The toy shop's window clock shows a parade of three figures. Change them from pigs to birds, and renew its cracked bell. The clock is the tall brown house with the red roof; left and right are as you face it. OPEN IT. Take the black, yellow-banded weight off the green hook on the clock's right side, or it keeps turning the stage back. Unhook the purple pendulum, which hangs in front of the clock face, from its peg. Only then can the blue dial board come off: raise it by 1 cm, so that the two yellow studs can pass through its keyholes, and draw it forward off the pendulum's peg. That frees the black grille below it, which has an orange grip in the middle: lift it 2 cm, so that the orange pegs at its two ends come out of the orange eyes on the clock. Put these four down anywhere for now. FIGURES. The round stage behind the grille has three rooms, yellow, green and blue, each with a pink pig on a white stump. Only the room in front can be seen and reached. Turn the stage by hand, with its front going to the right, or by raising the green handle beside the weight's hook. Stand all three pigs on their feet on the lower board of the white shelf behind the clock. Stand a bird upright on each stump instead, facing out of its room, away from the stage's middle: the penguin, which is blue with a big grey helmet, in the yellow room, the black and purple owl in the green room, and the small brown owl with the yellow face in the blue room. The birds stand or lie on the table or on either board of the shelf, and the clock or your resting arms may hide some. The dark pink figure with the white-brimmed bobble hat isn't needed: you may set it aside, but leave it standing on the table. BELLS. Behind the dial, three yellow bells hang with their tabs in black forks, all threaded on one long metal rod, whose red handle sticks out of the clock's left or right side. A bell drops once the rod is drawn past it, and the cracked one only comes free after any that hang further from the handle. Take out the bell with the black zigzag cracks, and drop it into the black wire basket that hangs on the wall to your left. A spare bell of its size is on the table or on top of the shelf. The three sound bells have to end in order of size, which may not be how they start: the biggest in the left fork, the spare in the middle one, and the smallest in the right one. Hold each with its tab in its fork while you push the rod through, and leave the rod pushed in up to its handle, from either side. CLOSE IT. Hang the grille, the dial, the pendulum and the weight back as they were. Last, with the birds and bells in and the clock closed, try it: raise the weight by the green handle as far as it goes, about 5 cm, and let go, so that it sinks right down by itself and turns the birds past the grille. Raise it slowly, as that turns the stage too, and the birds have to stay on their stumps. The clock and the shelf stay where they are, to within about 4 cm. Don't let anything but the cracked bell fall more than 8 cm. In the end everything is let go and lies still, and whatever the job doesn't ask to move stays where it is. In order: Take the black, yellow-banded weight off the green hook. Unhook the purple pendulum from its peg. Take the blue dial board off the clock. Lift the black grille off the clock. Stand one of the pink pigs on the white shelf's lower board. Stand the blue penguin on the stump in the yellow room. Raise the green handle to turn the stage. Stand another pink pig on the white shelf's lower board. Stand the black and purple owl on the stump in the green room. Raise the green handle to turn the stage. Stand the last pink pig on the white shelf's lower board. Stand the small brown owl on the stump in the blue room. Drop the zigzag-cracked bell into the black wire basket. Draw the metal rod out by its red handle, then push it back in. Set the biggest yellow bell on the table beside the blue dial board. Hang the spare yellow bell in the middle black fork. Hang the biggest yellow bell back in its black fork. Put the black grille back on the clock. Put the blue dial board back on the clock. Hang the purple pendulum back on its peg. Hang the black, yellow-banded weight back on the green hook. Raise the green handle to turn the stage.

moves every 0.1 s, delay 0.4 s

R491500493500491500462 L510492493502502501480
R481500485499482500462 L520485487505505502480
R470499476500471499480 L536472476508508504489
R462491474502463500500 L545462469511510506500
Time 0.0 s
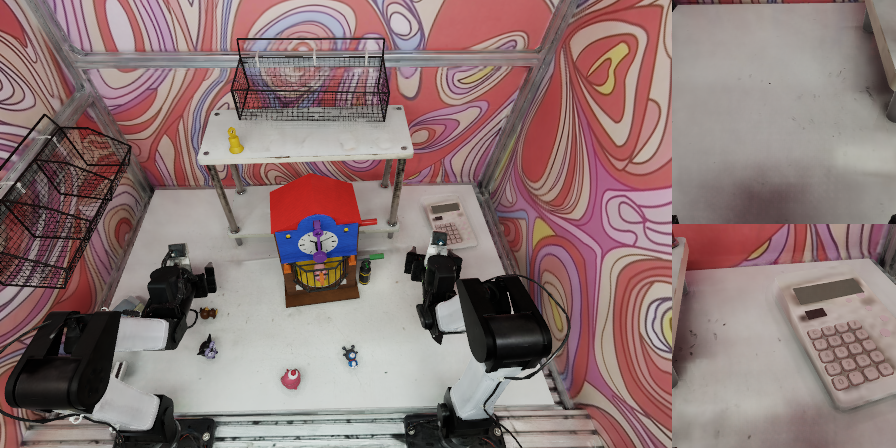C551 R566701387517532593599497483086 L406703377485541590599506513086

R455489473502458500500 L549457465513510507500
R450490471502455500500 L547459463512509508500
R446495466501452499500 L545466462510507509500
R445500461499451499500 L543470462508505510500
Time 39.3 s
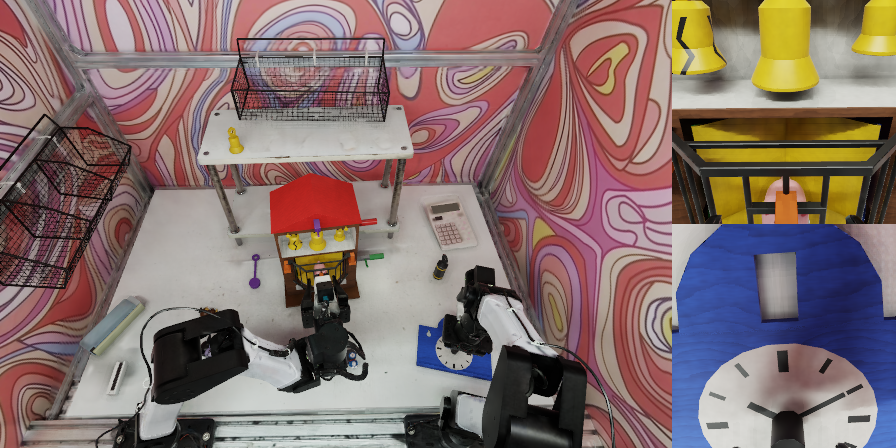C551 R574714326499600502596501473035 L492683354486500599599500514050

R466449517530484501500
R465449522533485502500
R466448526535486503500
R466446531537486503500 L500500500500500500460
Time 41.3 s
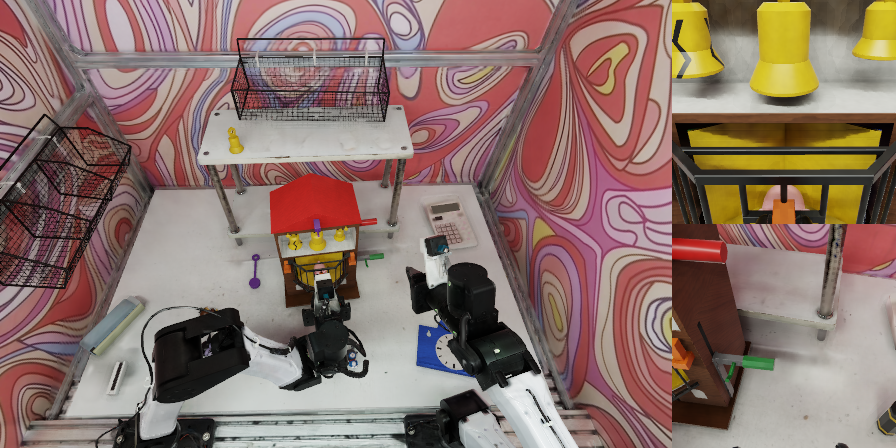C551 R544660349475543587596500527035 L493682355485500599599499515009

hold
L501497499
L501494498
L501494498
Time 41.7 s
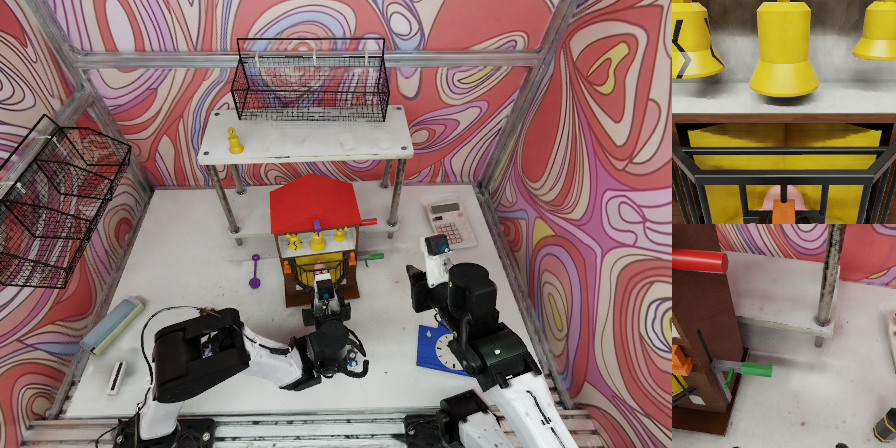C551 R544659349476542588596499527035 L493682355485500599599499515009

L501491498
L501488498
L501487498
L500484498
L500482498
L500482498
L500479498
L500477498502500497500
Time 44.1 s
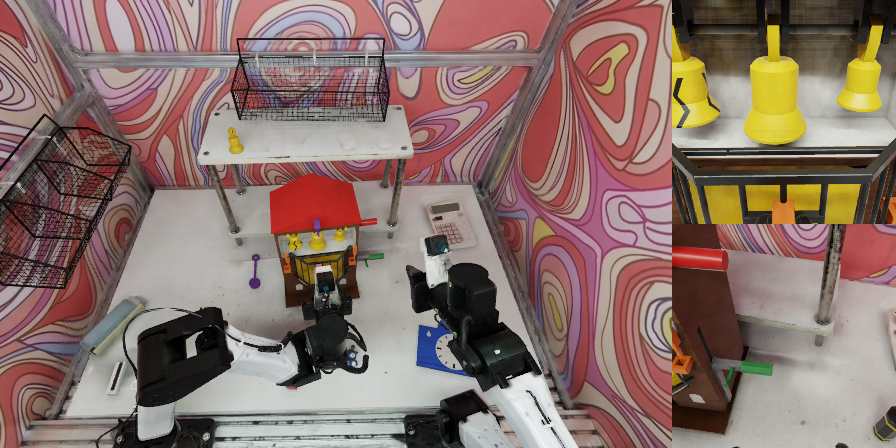C551 R544660349476542587596499527035 L494675356487499599599498513009

L497504500
L498502500
hold
hold
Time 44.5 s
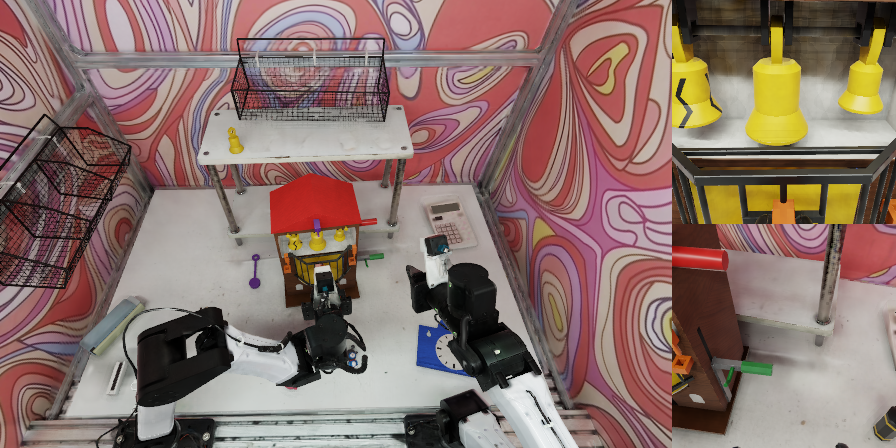C551 R544660349476542587596499527035 L493675356487499599599497513009

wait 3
L501500487499500501492
L502499475499501501492
L499497471498502500492
L495495474497502499492
L487494484496501498492
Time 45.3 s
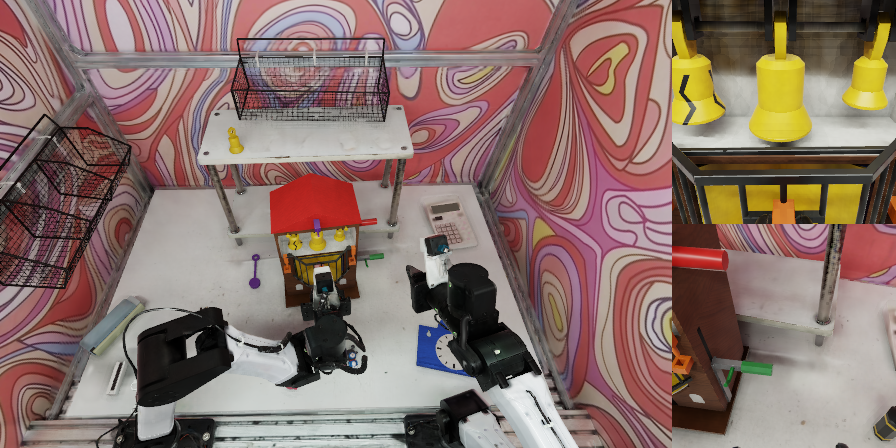C551 R544660349476542587596499527035 L493676355487499599599498513009

L484497490495501498492
L481501492494501500492
L481504492493503501492
L477504491490504501492
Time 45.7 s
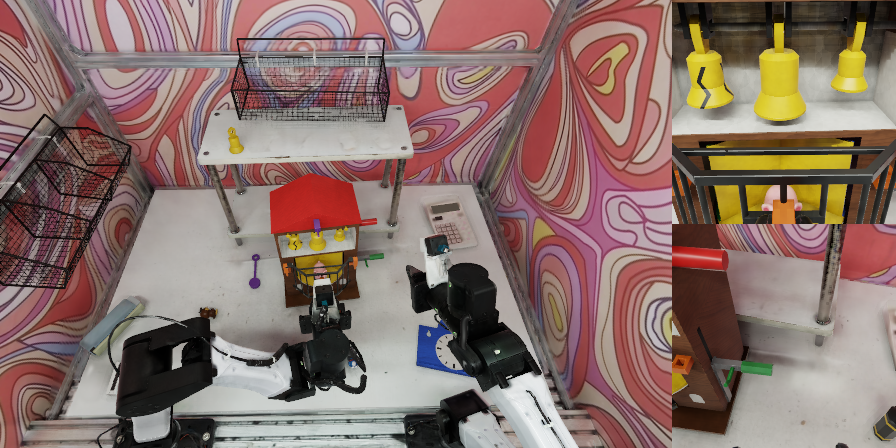C551 R544660349476542587596499527035 L493674347490501599599499510009

L473502491489506500492
L465500489486507499492
L458500487483508499492
L449500486479509500492
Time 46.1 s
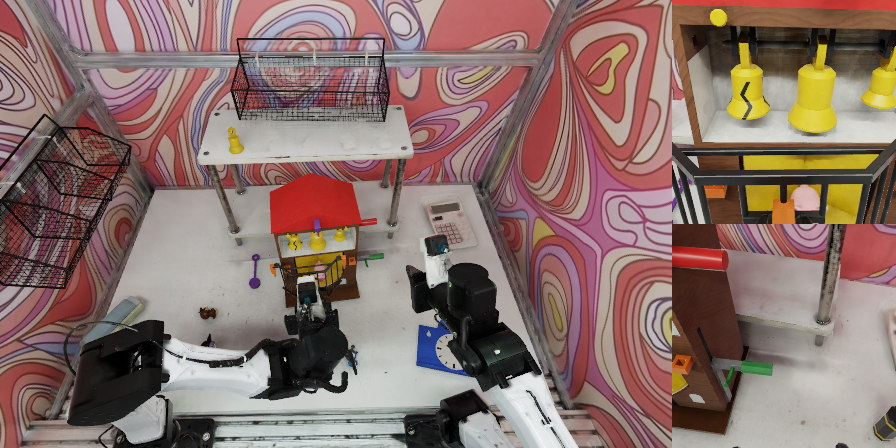C551 R544660349476542587596499527035 L486670345490506599599496510009

L441501487475509500492
L434510494471507500492
L433520500468506501492
L442533510467504502492
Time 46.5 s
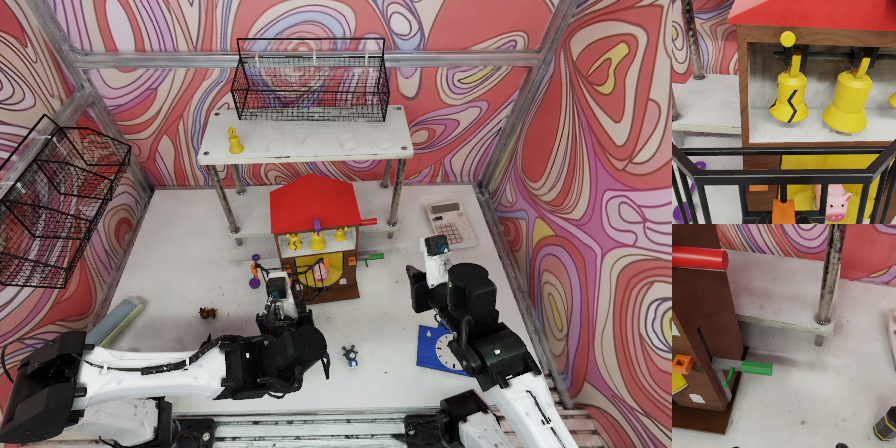C551 R544660349476542587596499527035 L475664341498517598599491503009

L454539515466503501492
L466543522467503500492
L473540528468502497492
L474537535469501494492
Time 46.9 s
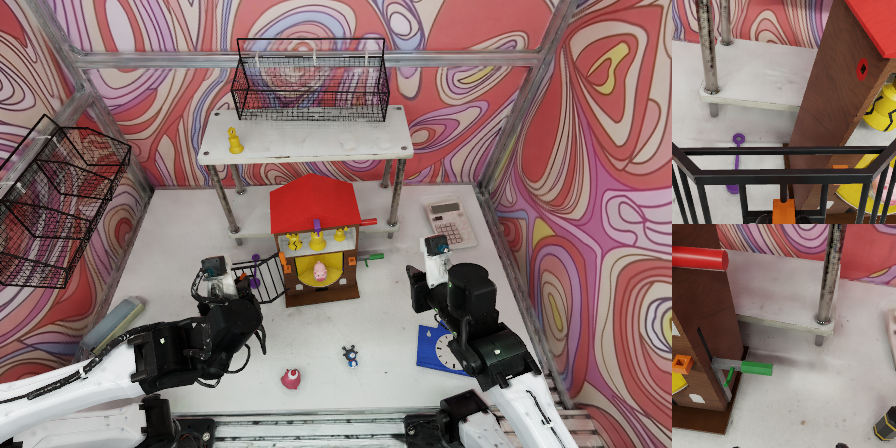C551 R544660349476542587596499527035 L451661342501538592598483506009

L472535541470500492492
L469534544471499490492
L468532546472498489492
L467532547473497489492
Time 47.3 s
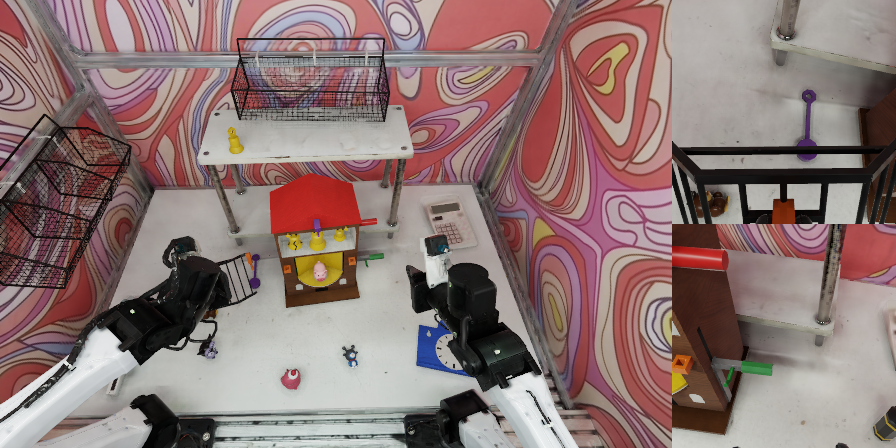C551 R544660349476542587596499527035 L432673351492566575597487522009

L465533546472495490492
L465533541473495491492
L464532537473494491492
L467530529475494492492
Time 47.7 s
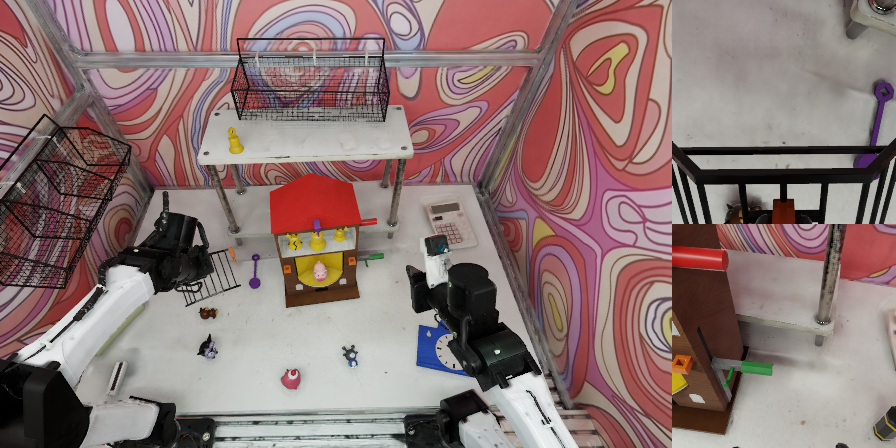C551 R544660349476542587596499527035 L417686366491587548592489537009

L470529523475494493492
L479531512478495493492
L485533505481497494492
L494532495485498495492
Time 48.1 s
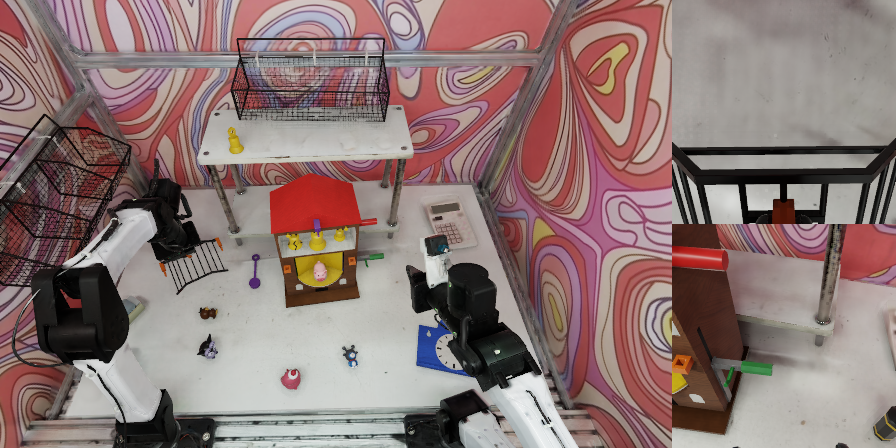C551 R544660349476542587596499527035 L403696383493597523587494549009

L499529493490500496492
L501522494493500497492
L501519496495500497492
L501518496496500497492
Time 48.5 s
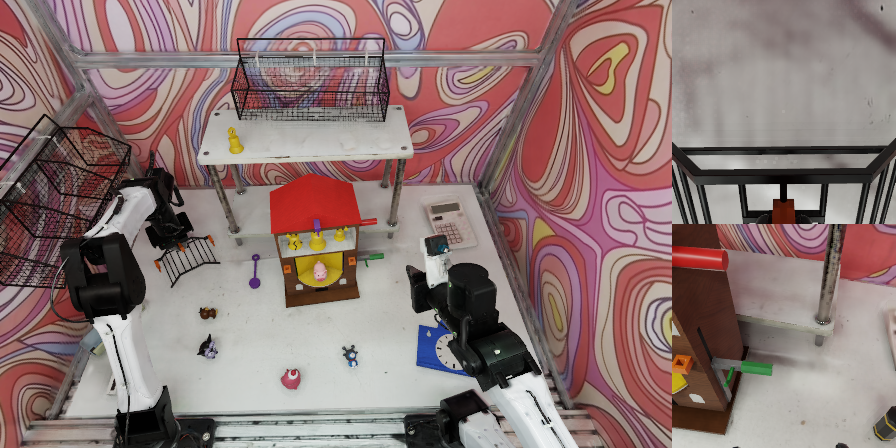C551 R544660349476542587596499527035 L394704391496600507583500555009

L501518496496500497492
L501516496496500497492
L501514497496500497492
L501513498496500497492
